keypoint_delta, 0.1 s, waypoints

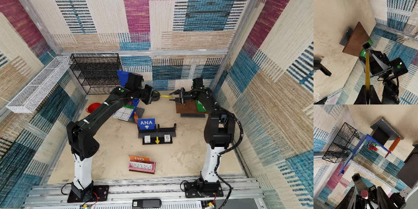R 89 570 552, -92 31 22, 0 57 -82, 34. L 5 515 511, 78 50 38, 30 -82 49, 7. Camera 784, -1 76 65, 100 1 0

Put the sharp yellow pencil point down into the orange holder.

R499504501501503504502507495 L500501500498505497502494503
